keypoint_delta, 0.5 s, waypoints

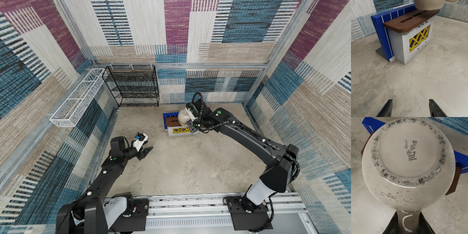R 86 568 409, -23 83 51, 89 -3 45, 19. L -169 669 334, 65 45 61, 68 1 -73, 51. Camera 799, -1 77 63, 100 1 0

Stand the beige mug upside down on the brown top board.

R495501505509497507475499490 L500500500497500503503500497
